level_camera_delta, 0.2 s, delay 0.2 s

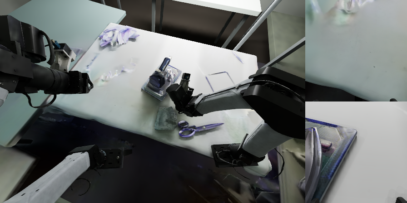R 173 541 330, 17 48 86, 98 1 -20, 78. L -261 347 209, -2 91 41, 100 0 5, 70. Camera 562, 2 92 39, 100 -2 0

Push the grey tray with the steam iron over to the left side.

R483504505499498503502 L500500500500500500499
